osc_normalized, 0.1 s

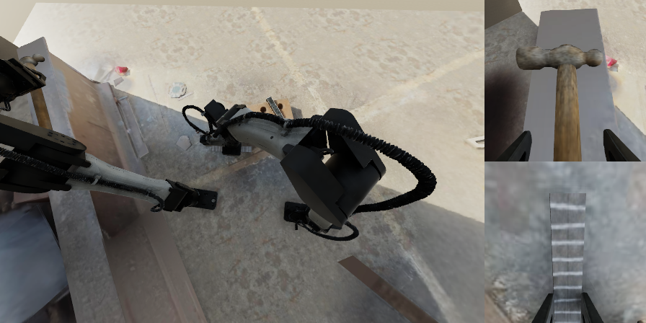R 219 107 14, -2 19 -98, 100 9 0, 25. L 291 709 249, 59 49 -64, 61 -79 -4, 66. Camera 57 1 565, 20 9 -98, 13 -99 -6

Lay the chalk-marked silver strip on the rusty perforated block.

[0.008, -0.003, 0.090, 0.003, -0.002, -0.014, 1.00, -0.009, -0.008, 0.090, -0.004, 0.003, 0.003, -0.40]
